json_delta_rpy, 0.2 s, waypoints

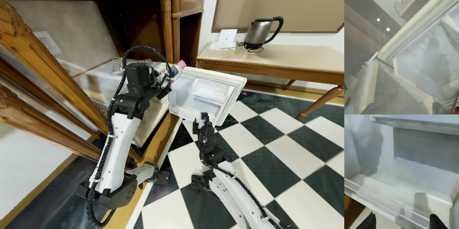R 289 -106 252, 99 2 -14, 2 -100 5, 55. L 330 95 481, 94 -27 -22, -34 -64 -69, 58. Camera -91 -4 722, 65 12 -75, 12 -99 -6

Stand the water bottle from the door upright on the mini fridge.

{"right": {"position": {"x": -20.7, "y": 33.4, "z": 16.1}, "rotation": {"roll": 1.4, "pitch": 1.9, "yaw": 7.5}}, "left": {"position": {"x": 17.8, "y": 15.1, "z": 44.4}, "rotation": {"roll": -10.3, "pitch": -3.9, "yaw": 7.5}, "grip": 0.18}}
